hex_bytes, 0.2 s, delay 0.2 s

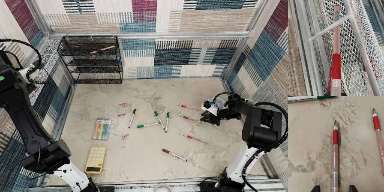R 341 817 495, -70 67 26, 35 1 94, 32. L -511 475 443, -50 67 55, 66 71 -26, 12. Camera 880, -1 78 63, 100 1 0

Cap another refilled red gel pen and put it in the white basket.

800800800800800800A968047E97EF807820804C02
